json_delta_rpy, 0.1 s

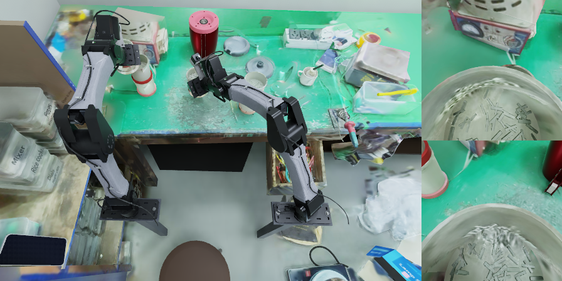R 497 85 129, 61 46 -65, 60 -80 0, 83. L 499 354 252, 67 14 -73, 18 -98 -2, 85. Camera -166 27 892, 46 0 -89, 2 -100 1

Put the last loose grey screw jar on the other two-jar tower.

{"right": {"position": {"x": -0.3, "y": -6.0, "z": 6.5}, "rotation": {"roll": 0.0, "pitch": -0.3, "yaw": -0.4}, "grip": 0.87}, "left": {"position": {"x": 2.1, "y": -1.3, "z": -0.8}, "rotation": {"roll": 0.1, "pitch": 0.2, "yaw": -0.9}, "grip": 0.89}}
